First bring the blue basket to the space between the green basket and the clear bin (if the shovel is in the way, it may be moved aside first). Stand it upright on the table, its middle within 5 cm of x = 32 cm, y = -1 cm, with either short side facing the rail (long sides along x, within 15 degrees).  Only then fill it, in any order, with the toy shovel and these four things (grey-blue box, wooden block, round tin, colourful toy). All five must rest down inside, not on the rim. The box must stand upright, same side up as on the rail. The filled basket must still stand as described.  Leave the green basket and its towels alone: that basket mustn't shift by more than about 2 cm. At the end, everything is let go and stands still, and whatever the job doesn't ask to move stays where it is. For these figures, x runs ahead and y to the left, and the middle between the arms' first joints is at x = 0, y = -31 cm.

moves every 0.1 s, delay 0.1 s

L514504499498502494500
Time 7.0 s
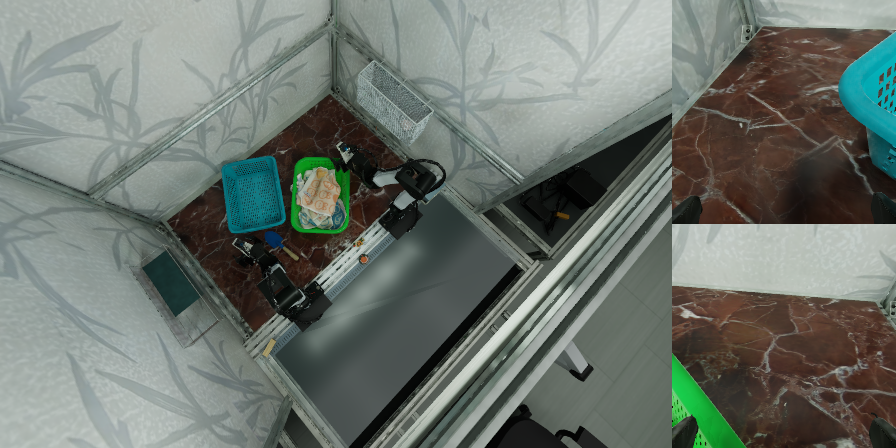C576 R503793411440532573575491566092 L391806298417540538545509589092

L528507499496503488500
L542509499494505483500
L549513497492505479500
L552520494489504476481
L554522492486504474481
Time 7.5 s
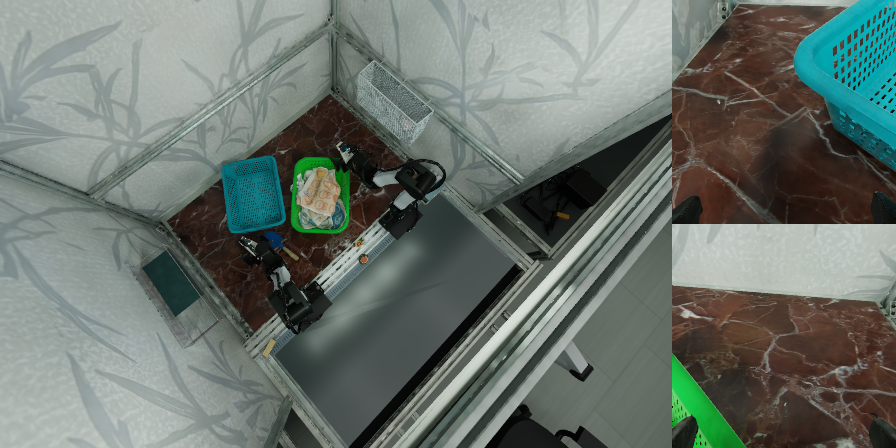C576 R503793411440532573575491566092 L403806300426552542552506585088

L557517492485504474472
L559514490484504474482
L564510487483503473485
L567507483481502472493
L562503481481501475500
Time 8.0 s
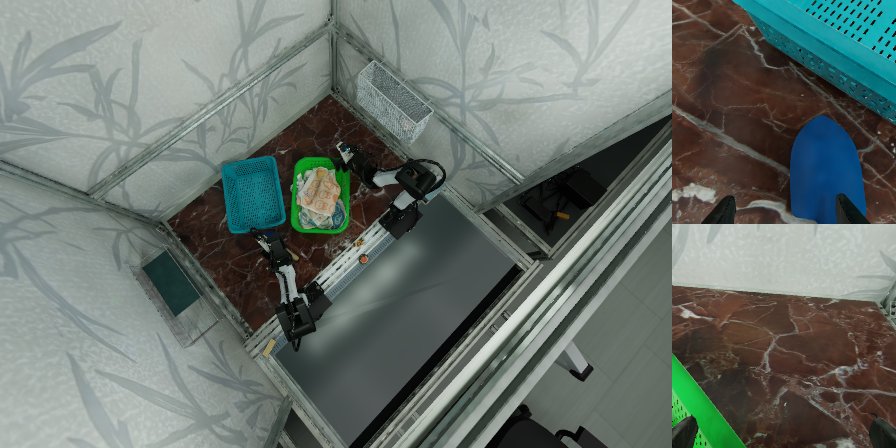C576 R503793411440532573575491566092 L425809302449577539562501578052

L556501479482499478500
L536503478486497485500
L519506479489496490500
L507507482492496495500
L504504488494497497500
